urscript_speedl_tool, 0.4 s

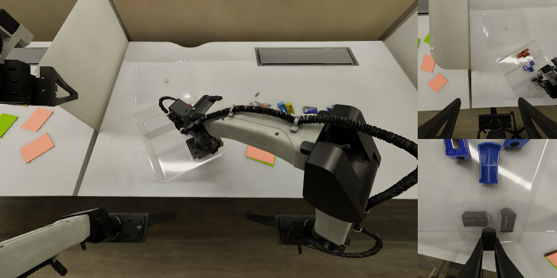R -17 525 185, -1 100 0, 90 1 44, 18. L -340 257 222, 3 89 46, 100 -1 -4, 94. Camera 554, -1 91 41, 100 1 0

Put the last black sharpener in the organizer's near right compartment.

speedl(in_tool([-0.001, 0.000, 0.001, -0.01, -0.01, 0.01]), a=5) # right
rq_move(171) # right
speedl(in_tool([0.000, 0.000, 0.000, 0.00, 0.00, 0.00]), a=5) # left
rq_move(0) # left
